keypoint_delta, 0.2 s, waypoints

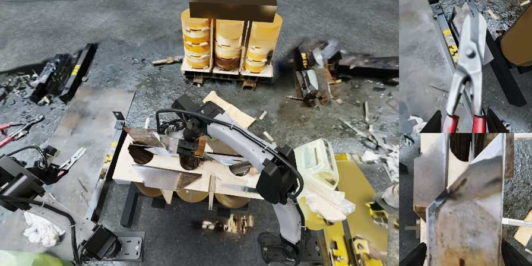R -78 715 429, -37 92 16, 11 -12 99, 83. L -626 887 411, 31 79 53, 88 -3 -47, 48. Camera 889, -2 83 56, 100 3 0

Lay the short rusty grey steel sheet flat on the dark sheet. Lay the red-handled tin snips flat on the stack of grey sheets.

R521513509512500499506510480 L517473499495495504542491493
